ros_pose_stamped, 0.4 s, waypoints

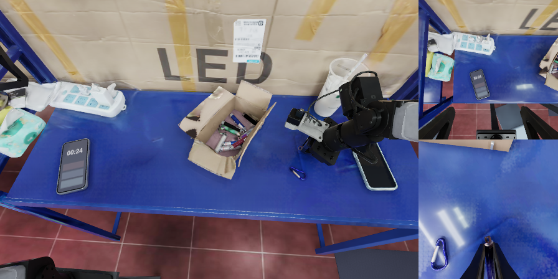R 354 -233 26, 27 28 -92, 86 -49 10, 13. L 281 354 322, 49 -1 -87, 0 -100 1, 92. Camera 49 -2 548, 52 5 -85, 6 -100 -3
right_pose: {position: {x: 0.3545, y: -0.2331, z: 0.0258}, orientation: {x: -0.842, y: -0.501, z: -0.192, w: 0.053}}
right_gripper: {position: 0.0130}
left_pose: {position: {x: 0.2811, y: 0.3540, z: 0.3221}, orientation: {x: 0.967, y: 0.001, z: 0.254, w: 0.006}}
left_gripper: {position: 0.0920}

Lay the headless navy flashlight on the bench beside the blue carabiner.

right_pose: {position: {x: 0.3554, y: -0.2307, z: 0.0106}, orientation: {x: -0.839, y: -0.507, z: -0.190, w: 0.064}}
right_gripper: {position: 0.0000}
left_pose: {position: {x: 0.2810, y: 0.3540, z: 0.3222}, orientation: {x: 0.967, y: 0.001, z: 0.255, w: 0.006}}
